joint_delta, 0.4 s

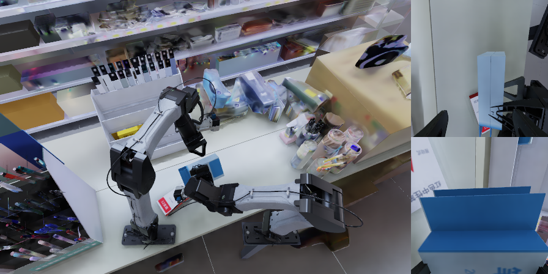R joints 74 75 35 -9 41 -55, 193 39 113, 77 30 -57, 52 22 82, 86. L joints -25 104 103 -90 23 41, 266 35 198, -19 -34 -92, -88 -36 31, 72. Camera -154 2 886, 56 1 -83, -1 -100 -2

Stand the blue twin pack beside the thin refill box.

R506534448673573340459 L499489491503507500501
